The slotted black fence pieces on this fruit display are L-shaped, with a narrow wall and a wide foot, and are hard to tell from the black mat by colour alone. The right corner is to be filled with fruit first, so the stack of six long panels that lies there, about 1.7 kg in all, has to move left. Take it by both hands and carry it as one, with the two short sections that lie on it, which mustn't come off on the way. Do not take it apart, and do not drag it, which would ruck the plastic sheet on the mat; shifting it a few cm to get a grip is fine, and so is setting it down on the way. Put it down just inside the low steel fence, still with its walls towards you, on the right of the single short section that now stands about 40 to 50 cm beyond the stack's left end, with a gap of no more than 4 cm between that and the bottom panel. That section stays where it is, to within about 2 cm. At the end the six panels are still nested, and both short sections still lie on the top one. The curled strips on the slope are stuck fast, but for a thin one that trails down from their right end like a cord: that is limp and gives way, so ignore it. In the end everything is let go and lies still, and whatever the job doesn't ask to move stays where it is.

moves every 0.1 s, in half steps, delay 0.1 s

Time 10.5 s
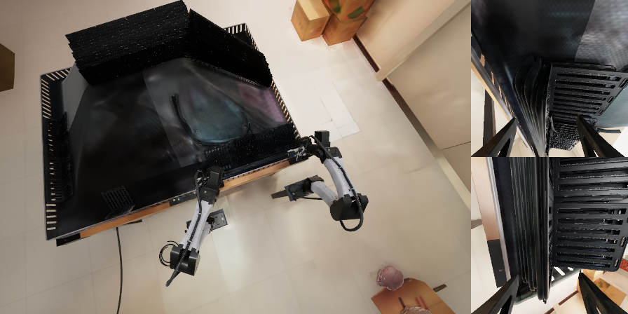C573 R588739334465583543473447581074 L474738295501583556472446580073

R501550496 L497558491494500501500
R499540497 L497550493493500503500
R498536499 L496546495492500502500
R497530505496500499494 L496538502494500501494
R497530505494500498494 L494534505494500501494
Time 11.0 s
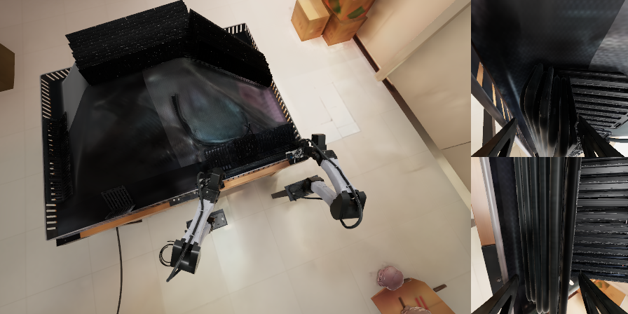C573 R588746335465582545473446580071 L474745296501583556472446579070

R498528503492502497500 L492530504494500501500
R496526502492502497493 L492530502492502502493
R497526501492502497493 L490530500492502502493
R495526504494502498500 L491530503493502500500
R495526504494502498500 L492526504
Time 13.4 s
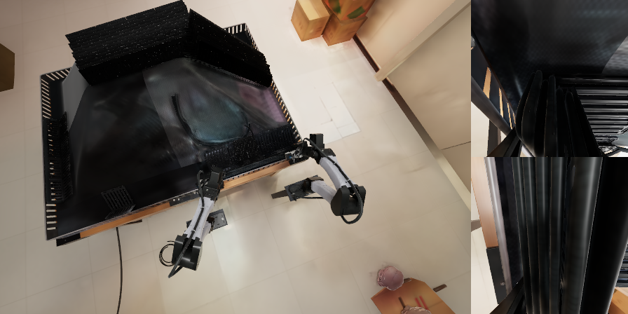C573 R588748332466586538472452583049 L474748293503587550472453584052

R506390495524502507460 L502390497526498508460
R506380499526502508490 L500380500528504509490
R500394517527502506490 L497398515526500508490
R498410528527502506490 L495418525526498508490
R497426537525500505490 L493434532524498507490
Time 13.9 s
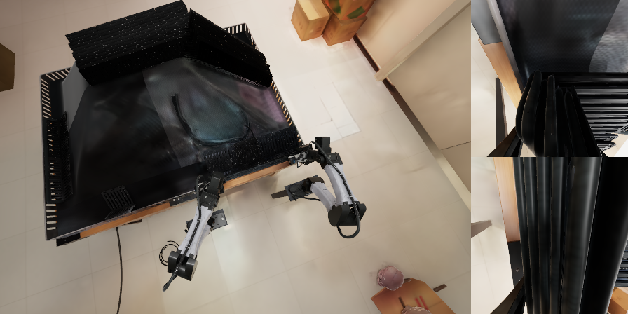C573 R590740326465585539473451583049 L475739287503585552475450583051

R496428538525500505490 L493436532523498506490
R496428538525500505490 L493436529523498506490
R496428538523500506490 L493436529523498506490
R496428538523500506490 L494436530523498506490
R494430537524500504490 L493440529523496506490
R495434535523500506490 L492444526520496506490
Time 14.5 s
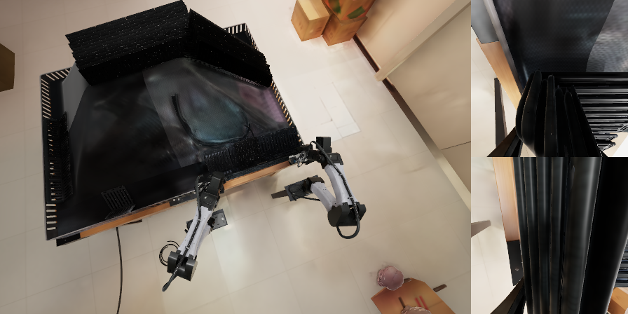C573 R590738326465584541474449582049 L475737288503584554475448582051

R496444531519500503490 L491452523518498505490
R497460522515500503490 L493468517512498503490
R498478513509502501490 L495484511506498502490
R500490507 L496494507
R501492506 L498498503
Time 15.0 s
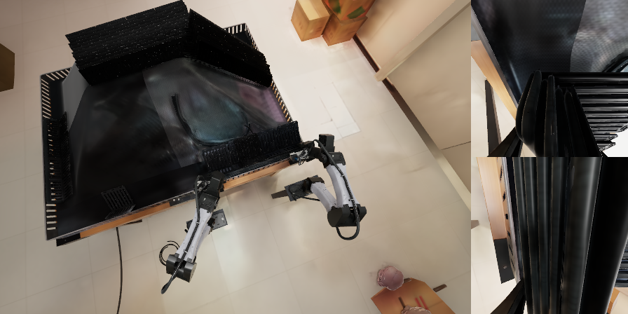C573 R589732330463581546474443578049 L475731291501580559476442578051

R501492506
R502494504
R502494504
R502496504
R502498504
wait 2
R491496499 L491500496
R482494495 L480498491
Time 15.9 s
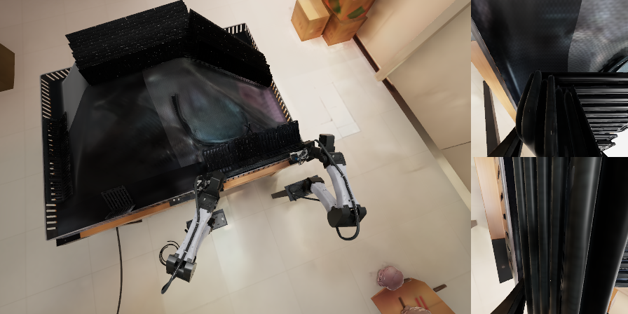C573 R589732330463580547475442578049 L474730291500580560476441577051

R465488488 L464492483
R453484480 L452488475
R441484477 L441490470498498499490
R435484475 L434490470
R451490479502506497490 L449494475
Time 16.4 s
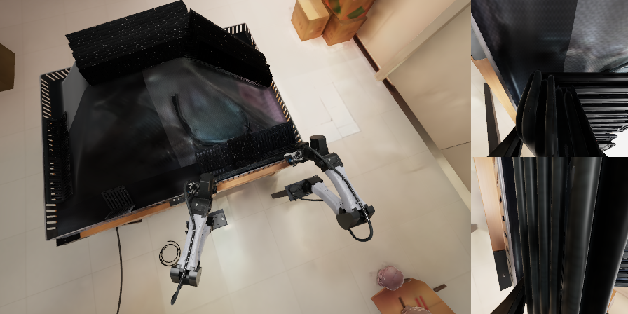C573 R577728326462580547474442577049 L462727287498579561476441577051

R451494479502506497490 L448498477
R444496479503506495490 L441500477
R454496486503506495490 L453500480
R452496489504506493490 L450502481499500494490
R444496486504506493490 L443502481500500493490
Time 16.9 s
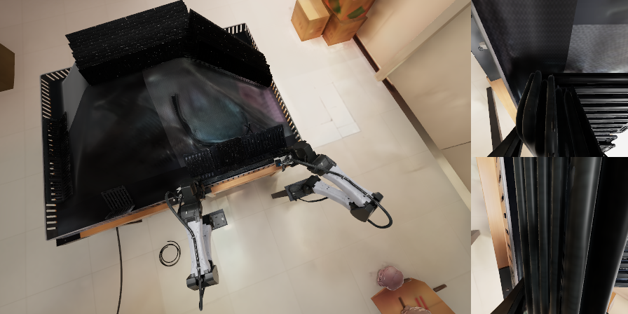C573 R564727321463580547474442577049 L450726282497580560476441577051

R452498492506506495490 L452502485500502493490
R451498491506506495490 L450500488503504492490
R447498488507506493490 L446500487504506491490
R456498494507506493490 L455498491504504491490
R454498493509506494490 L452496492505506489490
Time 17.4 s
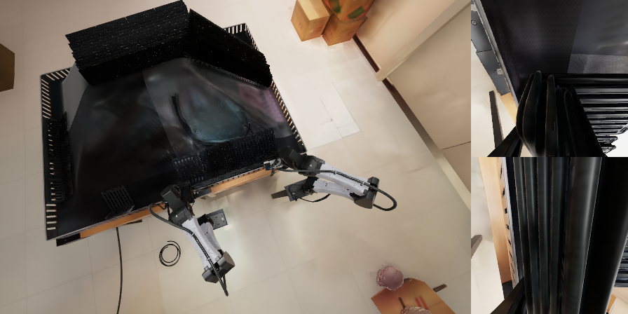C573 R550728316462581545473444578049 L436727276495581559474442577051

R448494491512506493490 L446496490506506487490
R456492497512506493490 L455496496508506488490
R454492500514508493490 L453498497511506488490
R449490497516508491490 L448496494511506488490
R457490502517508492490 L455494499513506487490
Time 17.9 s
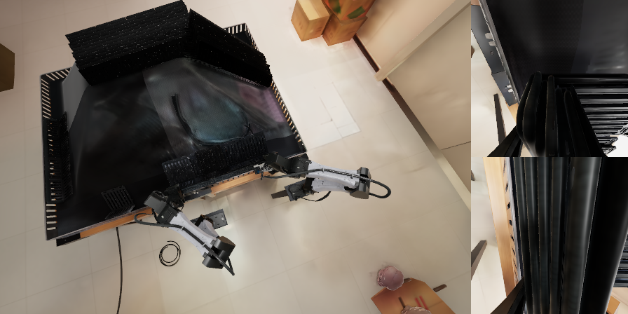C573 R536729311462582543473446580049 L422727270495582556474444579051

R454490503519508493490 L454494500513506487490
R452488504519508493490 L450494500516506487490
R460486509522508493490 L459494504516506487490
R458488508522508493490 L454496503519506486490
R452486506524508492490 L450494502519506486490
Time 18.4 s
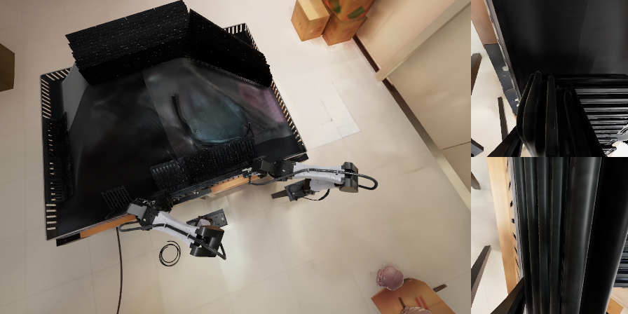C573 R523730306462583541473448581049 L409727265494584554474447580051

R461484512524508492490 L457492507521506487490
R461484512526508494490 L457494507521508487490
R454482510527508492490 L452494506522506486490
R463482516527508492490 L459494511523506487490
R459484514529508493490 L456498511523506487490
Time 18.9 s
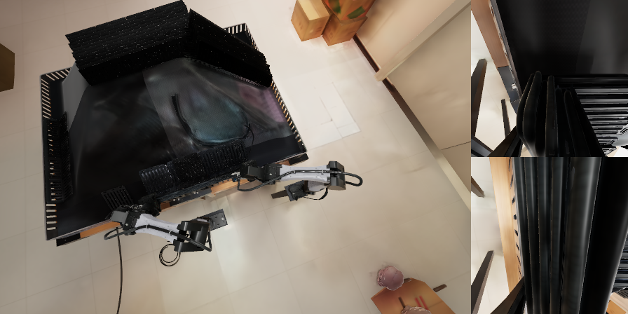C573 R508730300462584539473449582049 L394727260494585553474448581051

R456482511529508493490 L453496509523506487490
R463482516529508493490 L459494514525506488490
R460488516530508491490 L458504512526506486490
R458490515531510490490 L455510513526506486490
R463492519533510491490 L460510516526506486490
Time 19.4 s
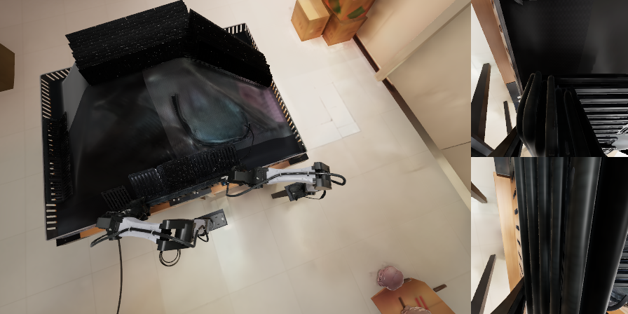C573 R495731296463585538472450582049 L381728255495585552473449582051

R470496519533510491490 L466512518528508487490
R480492523533510491490 L475510522528508487490
R482490526534510492490 L478508526529506486490
R494488534534508492490 L491504530529506489490
R500484536534508492490 L496502531529506489490
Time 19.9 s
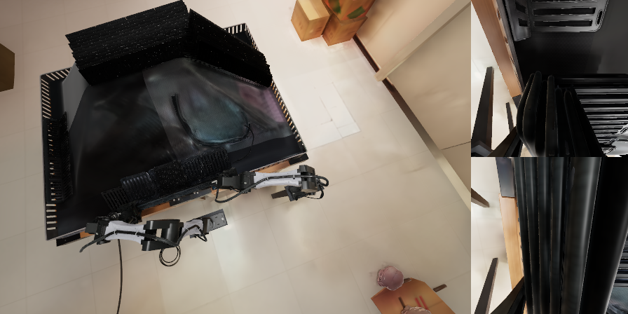C573 R486734291464585538472451583049 L371732251497586551474450582051

R503482538534508492490 L499500533531506487490
R501484537536508493490 L496498534529506489490
R503484538536508493490 L499500533529506489490
R507480539537508491490 L504498534529506489490
R506478541537508491490 L504498534529504489490
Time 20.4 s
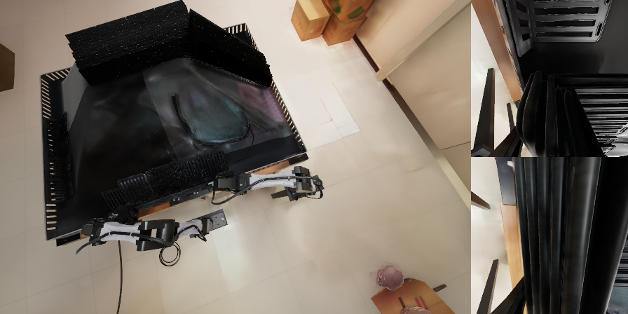C573 R482735290464585538472452583049 L368733250497586551474450583051

R506478541537508491490 L502496536529504489490
R506480541536508493490 L502496536531504490490
R511480541536508493490 L507494536531504490490
R517478543536508493490 L513494538531504490490
R519478544536508493490 L515492539529506489490
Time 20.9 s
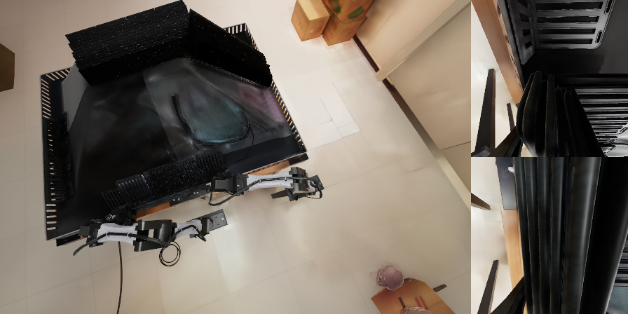C573 R480735289464585538472452583049 L365733249497586551473450582051

R520476545536508493490 L515492542531506490490
R520478545536508493490 L515494542531506490490
R522478546537508491490 L518496541529504489490
R520480545534508492490 L516494540528504490490
R517482543533508494490 L514490536527502492490
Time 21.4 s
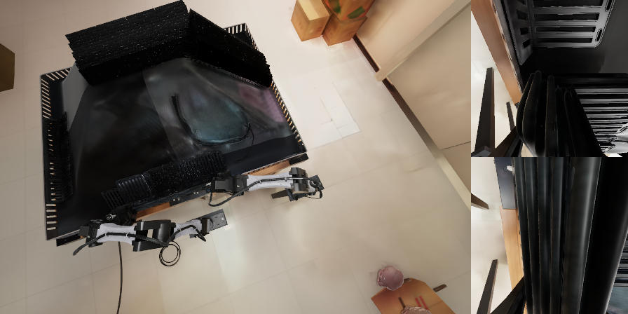C573 R480734289465585540472450582049 L366734250500585553474448582051

R515484542531508494490 L512488532523502494490
R515488539528508495490 L511486529521500495490
R514490536525506495490 L509486526519500496490
R514494533522506496490 L510488521517500497490
R513496531521506495490 L509490518512500496490
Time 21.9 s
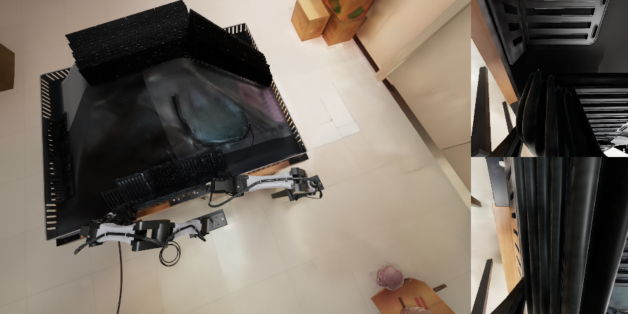C573 R480733291465582545473445579049 L366733252501581558474444579051

R514498526516506494490 L510492514511498495490
R513500521513504495490 L509494508506498495490
R510502517509504497490 L507496504
R509504511508502496490 L504498501
R509504508505502496490 L503498499
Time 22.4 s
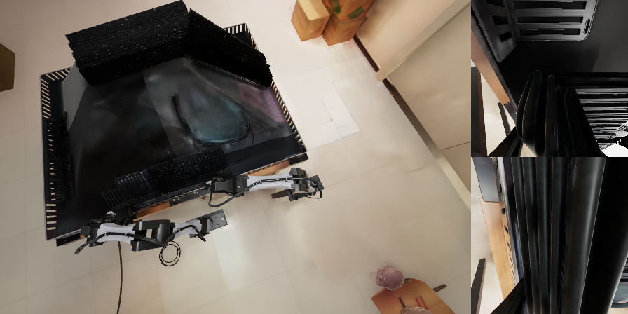C573 R481732293466580550474441577049 L366733254501578562475440576051

R507506507505502496490 L503500499
R507506507
R508510510 L503504502
R508514513 L502508504
R509520516 L503514507
R509516516 L502512508
R509514516 L500512510
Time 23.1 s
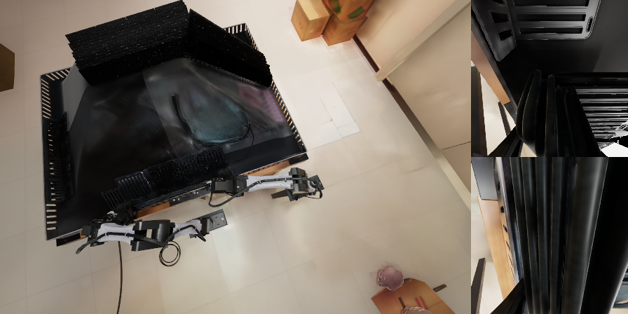C573 R481734294467580550474441577049 L367734254502578562475440576051

R508512517 L499512512
R508514517 L499514512
R508514517 L499516512
R508512517 L499516512
R508512517 L498516513
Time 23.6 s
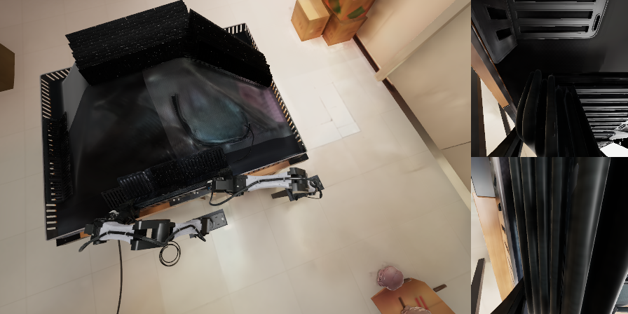C573 R482737295467580551474441577049 L367737255502578562475440576051

R508512517 L498516513
R508512517 L497516512
R506510516 L498516511
R506510516 L498518511
R506514516 L496520509
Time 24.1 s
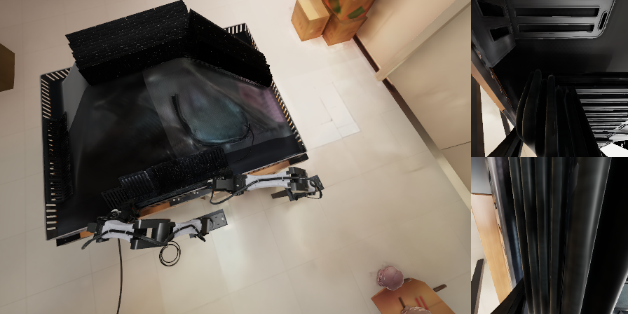C573 R482740296467580551474441577049 L367740256502578562475440576051

R504514515 L495520511
R505514513 L495520511
R505516513 L493524510
R504518512 L494524508
R504518512 L494526508
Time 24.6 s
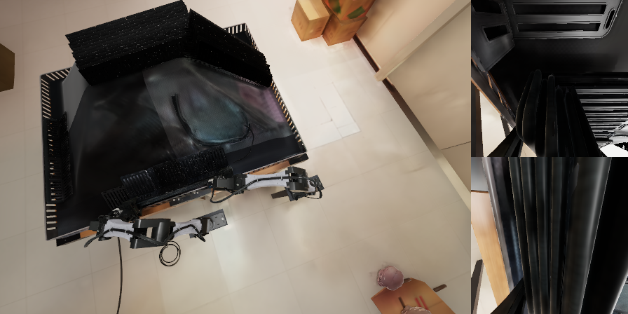C573 R482743297467580551475441577049 L368742257502578562475440576051

R504520512 L493528507499494497490
R502520511 L493528507498494496490
R502522508 L494528505498496496490
R500524507 L492528504
R500526507 L491530503499494497490
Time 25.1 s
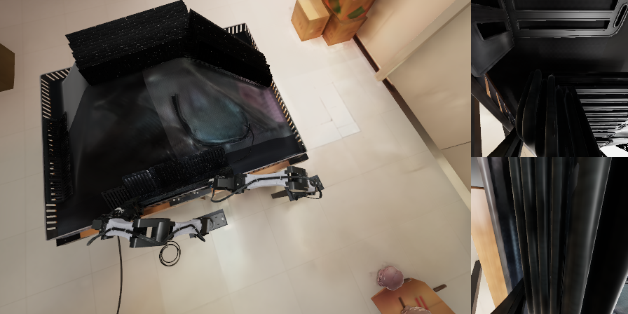C573 R482745298467580551475441576049 L368744258503578562475440576051

R500528507 L491532503497494498490
R498530506 L491532503497494498490
R497530505 L489530502497494498490
R498532503 L488534499497494498490
R499538502 L489538498495494497490
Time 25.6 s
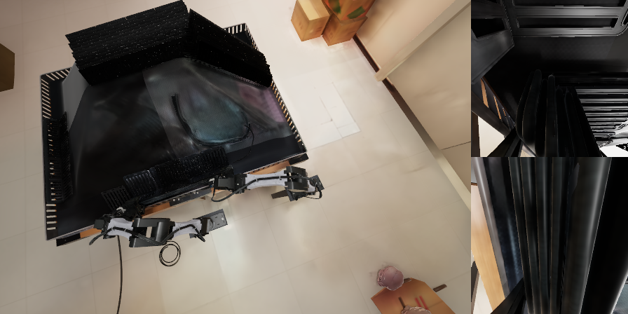C573 R483746299467578552475439575049 L368746259502577564475439575051

R498542499 L491542496493494496490
R499548497 L492548494492494497490
R501552496495498497490 L492552494491494496490
R501556496493498496490 L491556492489496495490
R501562491490498493490 L493560488487496494490
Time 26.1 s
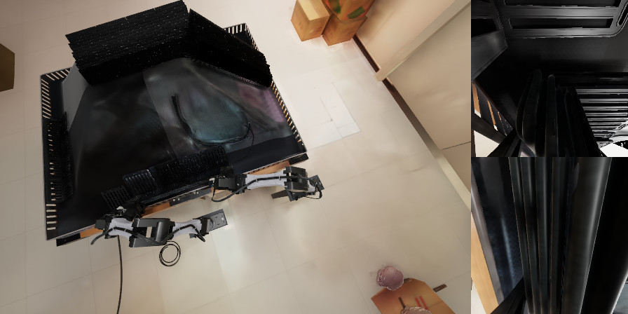C573 R482747300466576556475436573049 L368747260501574567476435572051

R502566489490498493490 L495566487486496493490
R502570489490498493490 L495570487486494493490
R502576489487498494490 L495574487484496492490
R500500500500500500490 L500500500500500500490
hold
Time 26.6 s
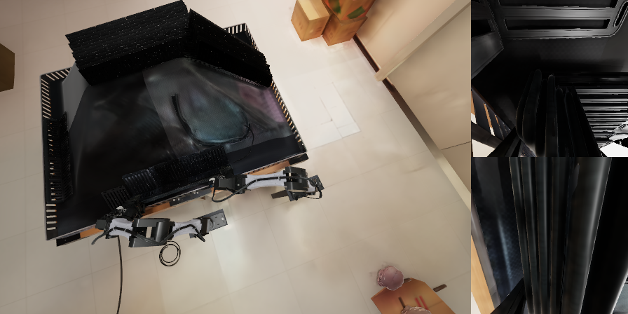C573 R482747301465574557476434571049 L368747260500573568476434571051

L496504499
L496504499
R498508499 L496510499
R498512499494500498490 L496516499494500501490
R498514499494500498490 L496518499493500500490
R498518499491500499490 L496524499491500499490
R498524499489500498490 L496530499489500498490
R498526499488500497490 L497532498488500497490
R498526499488500497490 L497530498488500497490
R498524499488500497490 L496530499489500498490
R498524499488500497490 L497530498489500498490
R498524499488500497490 L497530498489500498490
R497526498489500498490 L496530499489500498490
R498526496489500498490 L498530499489500498490
R498526496489500498490 L498528499489500498490
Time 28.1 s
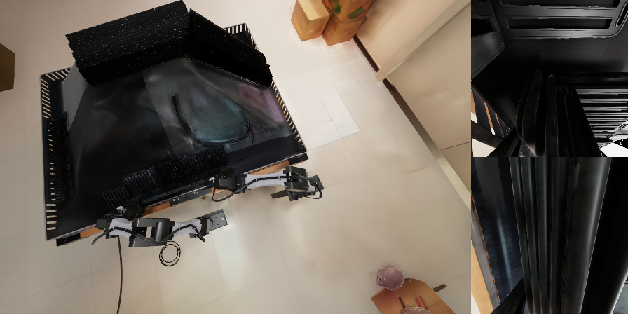C573 R482747301465575556475435572049 L368747260501574568476434571051

R498526496491500499490 L498528499489500498490
R498526496491500499490 L498528499489500498490
R498526496491500499490 L498528499489500498490
R498518499491500499514 L497518501489500498514
R497510501488500499514 L496510502488498499511
R498500496488498499518 L497498501488498499516
R496496473482492502507 L493486486486496503506
R496486449481490504506 L492470468487498505505
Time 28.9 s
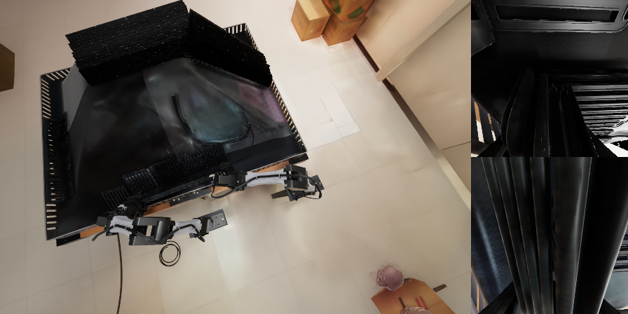C573 R483745306468573560477432570067 L369747263503574567472436572067

R500476432479490503500 L496460456487498508500
R500448422478490507507 L494438445488500514507
R495424412478490511506 L491420438490500518507
R490404411477490513513 L486400439491502520514
R487394419477492516511 L486392449491504520510
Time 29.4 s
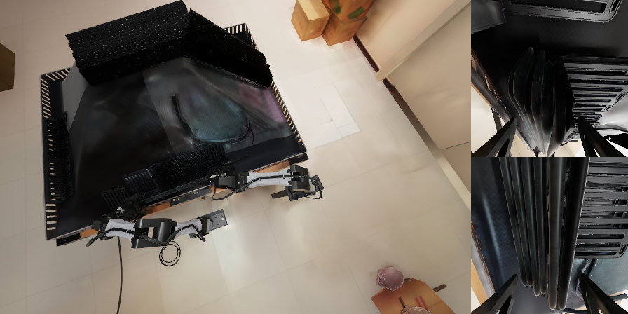C573 R486735302472574561472433569081 L372735258506575566467439572081

R488406429475494515511 L485402458491504520510
R490422433475494515506 L486416464491504520506
R488460436475492512500 L488450468490502518500
R488490439476492508500 L489476471492502516500
R493506439475492505500 L492492473491502513500
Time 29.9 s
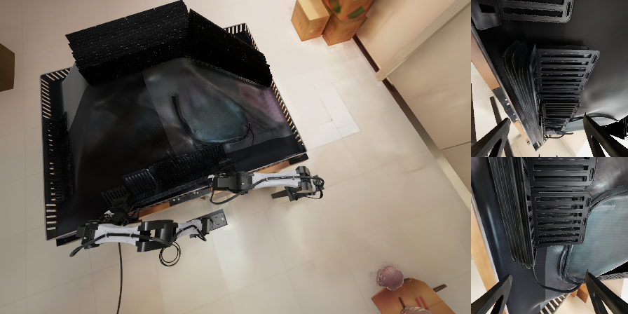C573 R485718300469572561476431569091 L371721256503575566471437572091

R492512441475492505500 L492494473490502510500
R492518441475490505500 L492494473490502510500
R492518441476490503500 L492494473490502510500
R493518447476490503500 L492498476490502510500
R496516459479492503500 L497500483493502507500
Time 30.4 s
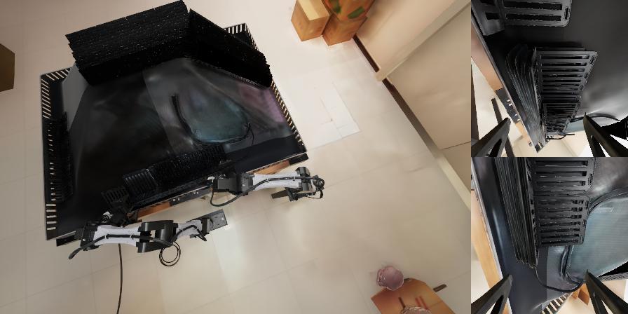C573 R484718296467574559476433571091 L370720253501576565473438573091

R499514473483494500500 L500498490495502504500
R501510481488496499500 L499498494
R502508487491496499500
R501508491
R502506497
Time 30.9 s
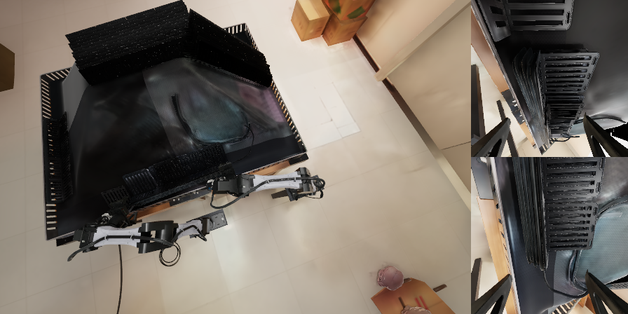C573 R484719293465578552476438575091 L370720252500578563475439575091

R503504499
R502504501
hold
hold
hold
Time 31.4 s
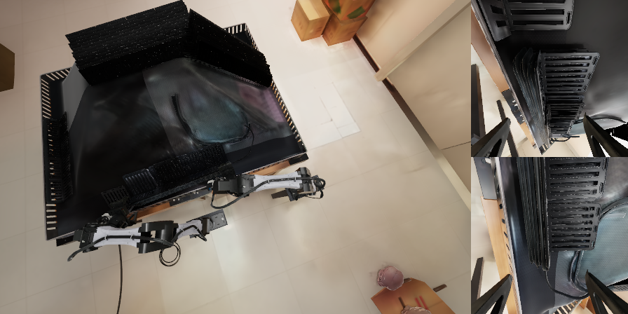C573 R484720293465578552475439575091 L370720252500578563475439575091

hold
hold
hold
hold
hold
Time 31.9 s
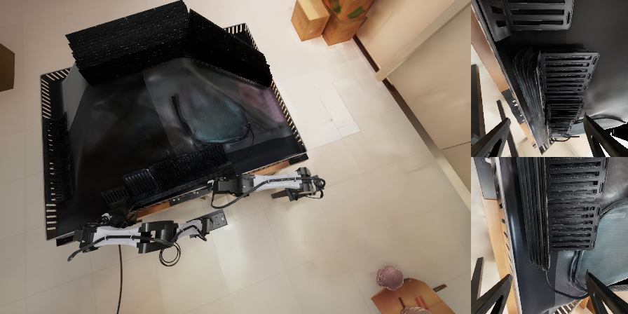C573 R484720293465578552475439575091 L370720252500578563475439575091

hold
hold
hold
hold
hold
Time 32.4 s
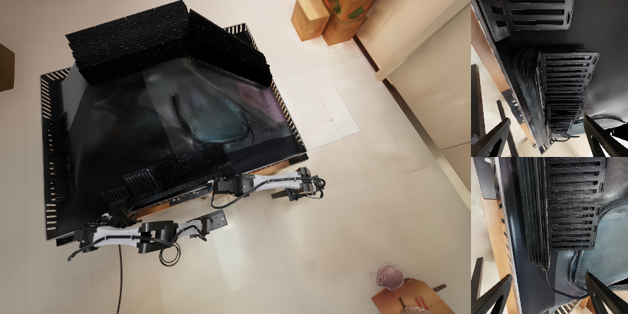C573 R484720293465578552475439575091 L370720252500578563475439575091

done
